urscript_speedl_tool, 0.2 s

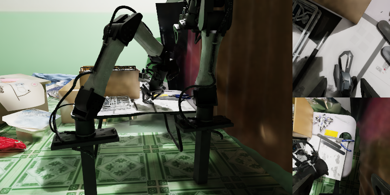R 191 13 1072, -14 87 46, 96 1 27, 94. L 10 288 1040, -32 86 40, 77 -1 64, 53. Camera 315, 0 26 97, 100 1 0

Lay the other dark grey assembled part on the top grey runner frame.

speedl(in_tool([0.000, 0.000, 0.000, 0.00, 0.00, 0.00]), a=5) # right
rq_move(0) # right
speedl(in_tool([-0.012, -0.003, 0.017, 0.03, -0.02, 0.04]), a=5) # left
rq_move(108) # left
